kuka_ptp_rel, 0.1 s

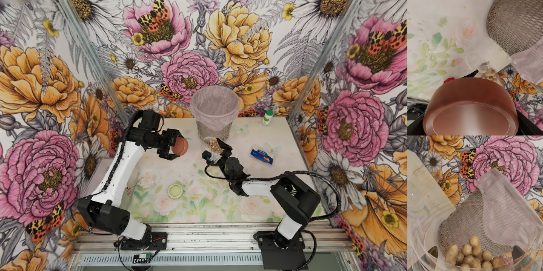R joints 45 100 42 56 20 -46, 381 -14 202, 91 41 -2, 29 -62 73, 84. L joints -14 88 95 -67 28 -87, 329 144 280, 32 -57 -76, 82 -24 53, 82. Camera -109 30 909, 62 1 -78, -1 -100 -1

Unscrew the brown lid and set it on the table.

R: PTP_REL {A1 -1.68, A2 -1.70, A3 -0.13, A4 0.02, A5 -2.54, A6 -0.73}
R: GRIP(67.6)
L: PTP_REL {A1 0.61, A2 1.47, A3 -0.38, A4 -0.33, A5 -1.49, A6 1.19}
L: GRIP(65.8)
